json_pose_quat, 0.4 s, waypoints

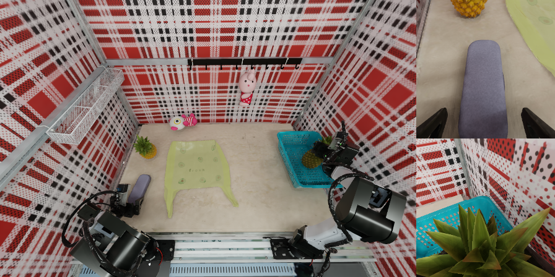R 419 -546 164, 85 -37 -39, -42 -91 -6, 81. L 206 427 42, 78 -14 -61, -18 -98 1, 92. Camera -53 57 795, 64 0 -77, -1 -100 -1
{"right": {"position": [0.419, -0.546, 0.164], "rotation": [0.095, 0.811, -0.194, 0.544], "gripper": 0.081}, "left": {"position": [0.206, 0.427, 0.042], "rotation": [0.043, 0.892, -0.077, 0.442], "gripper": 0.092}}

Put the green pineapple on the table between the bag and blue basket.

{"right": {"position": [0.419, -0.545, 0.164], "gripper": 0.082}, "left": {"position": [0.207, 0.427, 0.017], "rotation": [0.036, 0.896, -0.079, 0.435]}}
